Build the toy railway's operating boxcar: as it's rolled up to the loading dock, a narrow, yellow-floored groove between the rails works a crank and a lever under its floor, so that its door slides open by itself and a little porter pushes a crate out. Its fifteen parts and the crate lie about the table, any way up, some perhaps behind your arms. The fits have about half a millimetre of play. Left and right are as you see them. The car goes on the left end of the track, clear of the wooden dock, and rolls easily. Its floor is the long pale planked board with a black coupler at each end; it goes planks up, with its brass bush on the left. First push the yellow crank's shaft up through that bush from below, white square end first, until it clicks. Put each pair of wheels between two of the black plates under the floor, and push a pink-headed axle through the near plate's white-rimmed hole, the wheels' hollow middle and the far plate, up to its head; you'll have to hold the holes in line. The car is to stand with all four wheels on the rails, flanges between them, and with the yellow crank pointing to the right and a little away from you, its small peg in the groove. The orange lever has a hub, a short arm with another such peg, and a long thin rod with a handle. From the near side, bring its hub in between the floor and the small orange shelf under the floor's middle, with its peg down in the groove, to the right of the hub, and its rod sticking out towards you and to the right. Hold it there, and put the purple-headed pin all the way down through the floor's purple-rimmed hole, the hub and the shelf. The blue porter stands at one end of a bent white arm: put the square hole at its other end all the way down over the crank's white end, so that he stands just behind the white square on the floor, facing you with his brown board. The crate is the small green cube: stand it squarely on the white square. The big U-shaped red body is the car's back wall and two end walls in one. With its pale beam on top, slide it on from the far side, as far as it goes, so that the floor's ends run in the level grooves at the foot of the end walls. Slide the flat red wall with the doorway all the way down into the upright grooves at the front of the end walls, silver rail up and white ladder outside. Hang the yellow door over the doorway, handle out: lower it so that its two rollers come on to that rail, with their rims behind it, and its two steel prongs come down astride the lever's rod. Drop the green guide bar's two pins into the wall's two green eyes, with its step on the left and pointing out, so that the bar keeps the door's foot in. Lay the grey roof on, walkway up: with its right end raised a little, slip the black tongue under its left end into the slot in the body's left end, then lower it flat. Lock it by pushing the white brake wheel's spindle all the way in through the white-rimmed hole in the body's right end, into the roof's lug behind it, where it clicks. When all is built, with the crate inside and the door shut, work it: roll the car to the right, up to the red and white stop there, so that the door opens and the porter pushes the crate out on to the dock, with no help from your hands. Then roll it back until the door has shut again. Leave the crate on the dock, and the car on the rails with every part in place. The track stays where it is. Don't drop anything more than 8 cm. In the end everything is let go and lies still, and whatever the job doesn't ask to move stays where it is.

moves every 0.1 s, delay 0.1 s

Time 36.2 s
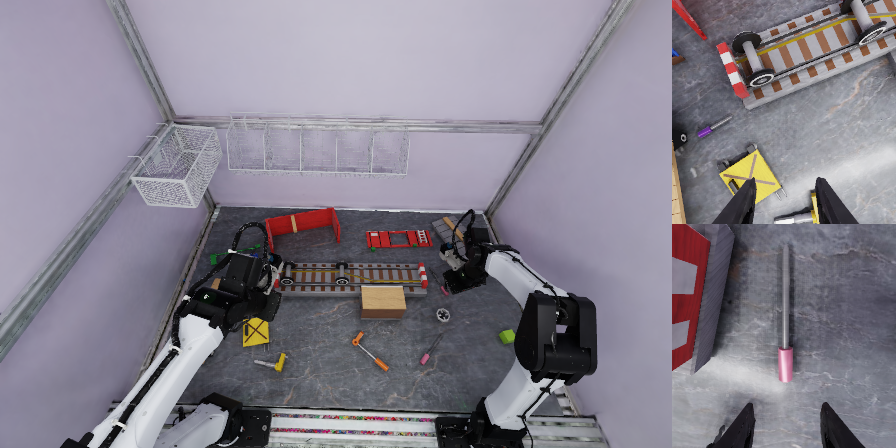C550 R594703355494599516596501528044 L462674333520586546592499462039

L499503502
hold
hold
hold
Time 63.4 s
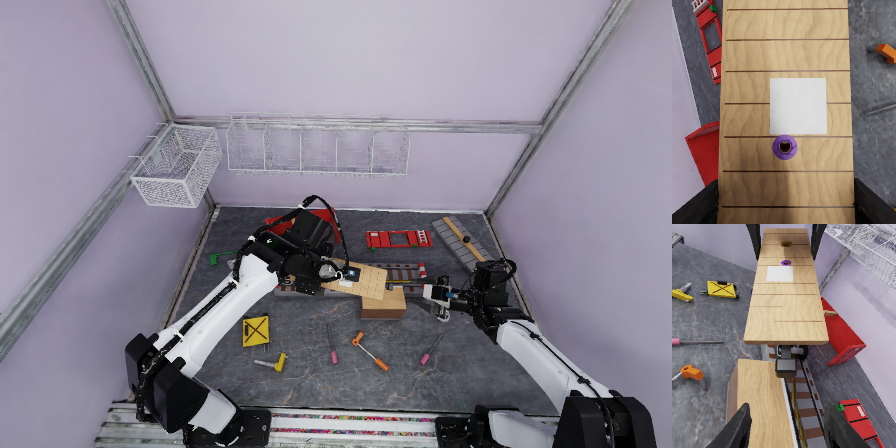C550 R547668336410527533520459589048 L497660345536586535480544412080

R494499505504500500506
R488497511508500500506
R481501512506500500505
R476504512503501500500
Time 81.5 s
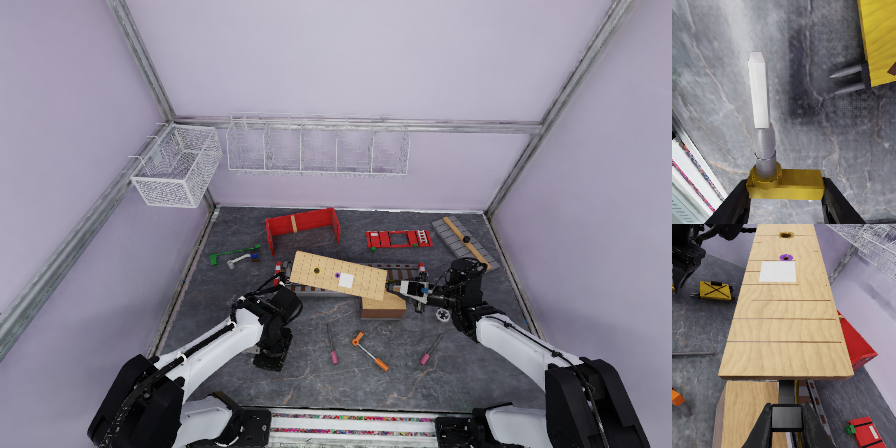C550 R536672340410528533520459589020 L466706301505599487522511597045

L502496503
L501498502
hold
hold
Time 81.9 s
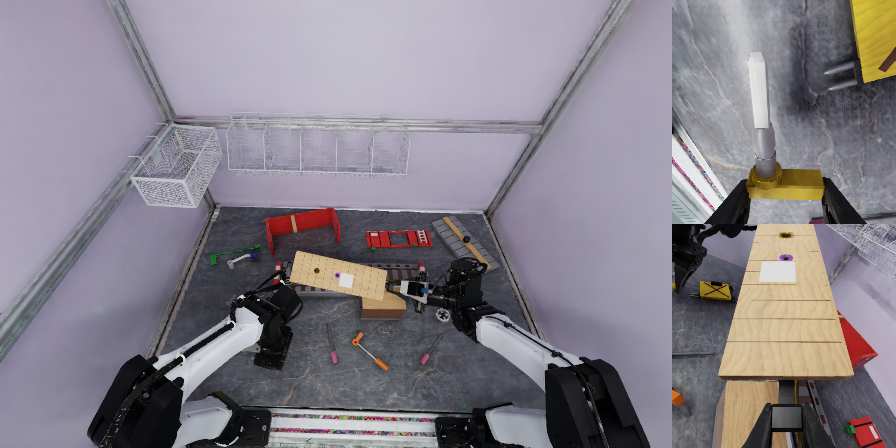C550 R536672340410528533520459589020 L466705302506599488521511597045

hold
L483490486495499502490
L466480473491498505490
L449464482495496503490
L440454495500495501490
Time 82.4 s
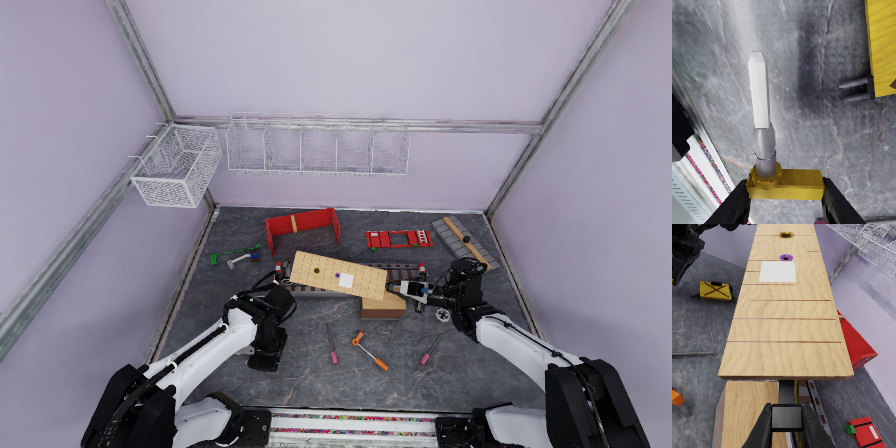C550 R536672340410528533520459589020 L461701299505599485517514598045

L430462525506496502490
L425476545509499504490
L423508550505503505490
L423531550503505505490
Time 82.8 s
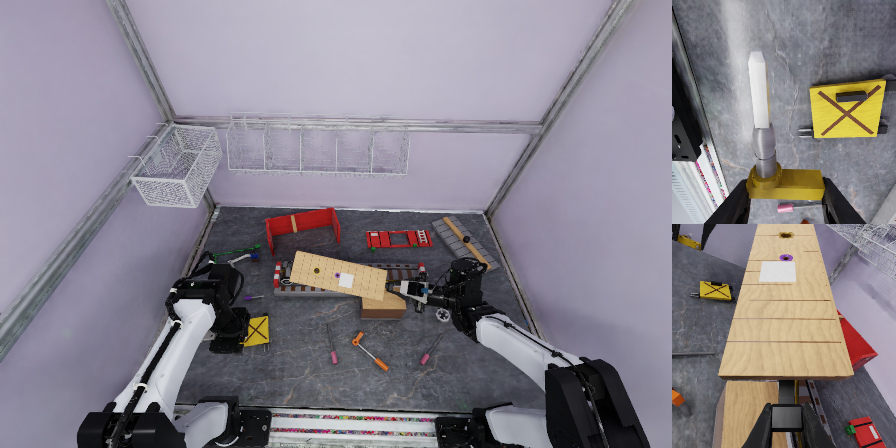C550 R536672340410528533520459589020 L440689310508599494500506600045

L435548537501506504490
L444553530502506503490
L465549517502507503490
L480546505500506502490
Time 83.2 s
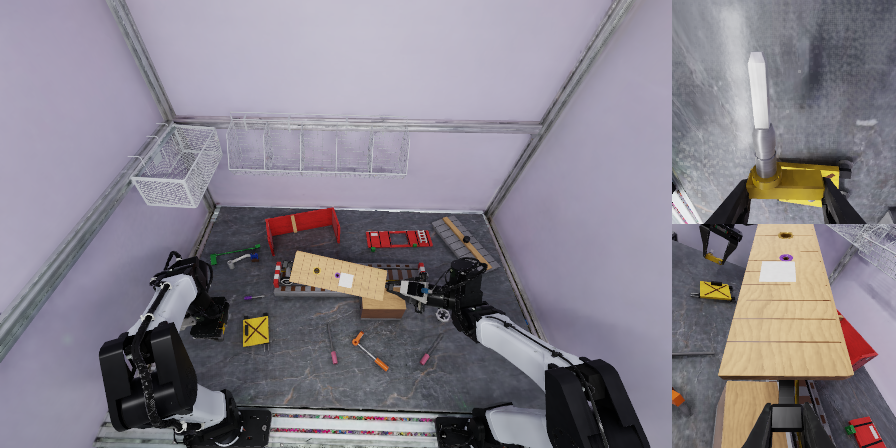C550 R536672340410528533520459589020 L422703320509599490499510599045

L491535497499505502490
L494526495499504502490
L493516497500503502490
L493511497500502502490
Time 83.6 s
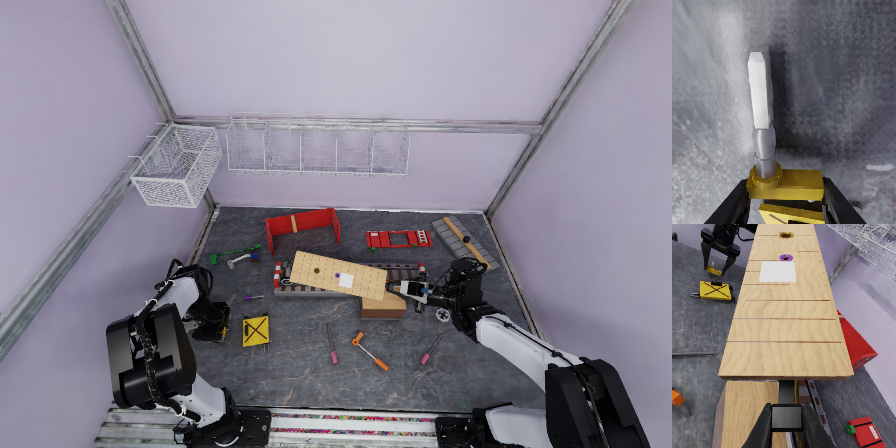C550 R536672340410528533520459589020 L421712321509599489503511599045

L494509496
L495508495
L495508494498501502490
L495508493498501502490
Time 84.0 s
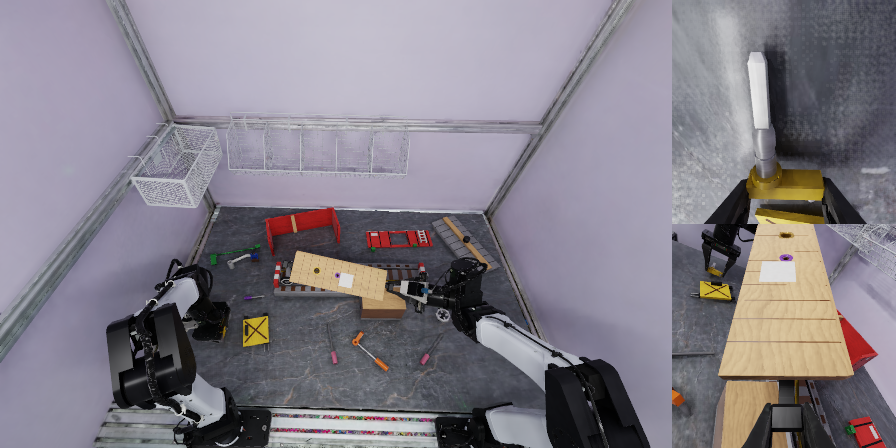C550 R536672340410528533520459589020 L420712321509599490503510599045

L496507494
L497504497
L498502500
L498502500
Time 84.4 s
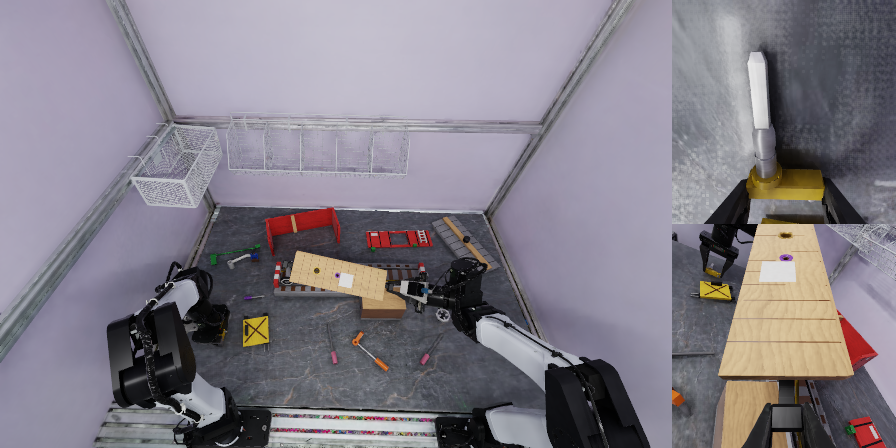C550 R536672340410528533520459589020 L420714320508599489504511599045

L498502500499500501526
L498502500499500501526
L498501500499500501523
hold
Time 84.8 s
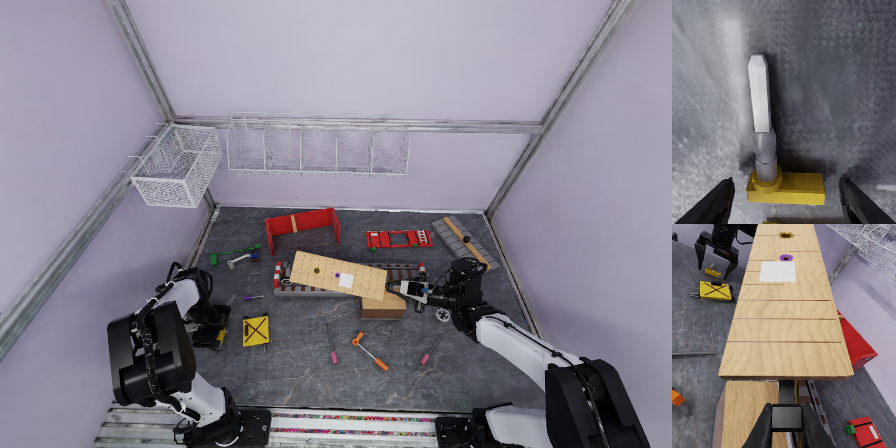C550 R536672340410528533520459589020 L419714320508599488504512599069

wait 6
L501493498499500499500
L502486495498500499500
L503478493496500498500
L504471493496500498500
L500461498497501507500
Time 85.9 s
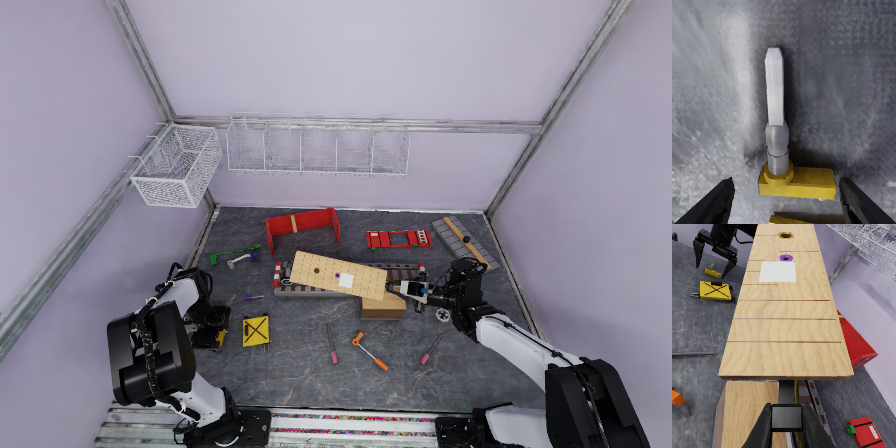C550 R536672340410528533520459589020 L420712318509598484504515599070

L497455501497502515500
L500461508500503527505
L505470513503502536505
L508487508505500535500
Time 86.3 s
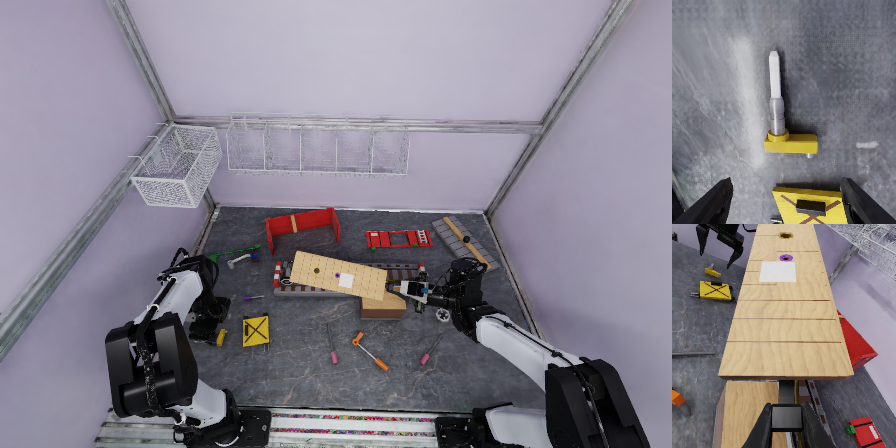C550 R536672340410528533520459589020 L420702321492599485508516598073

L506498503507497532500
L501505496506495524500
L499504496505494518500
L497498500506495512500
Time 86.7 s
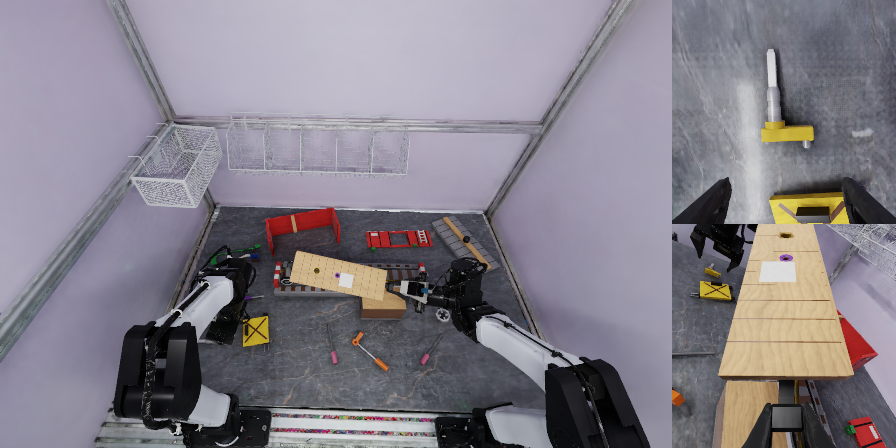C550 R536672340410528533520459589020 L424703320465593488508516598074

L497496502505496507500
L497496501504497504500
L499496501503498503500
L499496500502499502500
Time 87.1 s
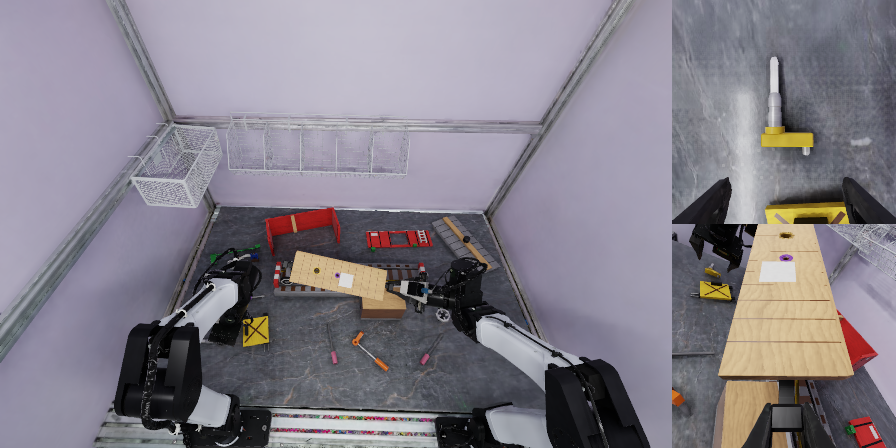C550 R536672340410528533520459589020 L423704320459591490504513599074

L500496500
L500496500
L501497500
L500498499
